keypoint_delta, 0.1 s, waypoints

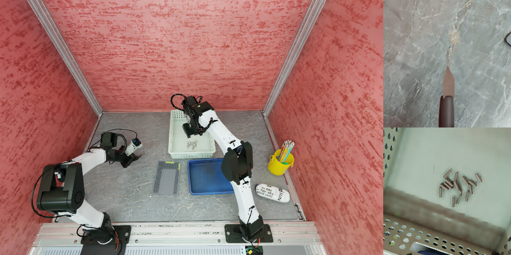R 5 724 561, -12 96 27, 91 0 40, 56. L -299 833 481, 45 81 38, 63 2 -78, 9. Camera 888, 0 77 64, 100 0 0

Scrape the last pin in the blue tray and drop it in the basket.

R502495496493499500501499504 L498511497491504499503505484
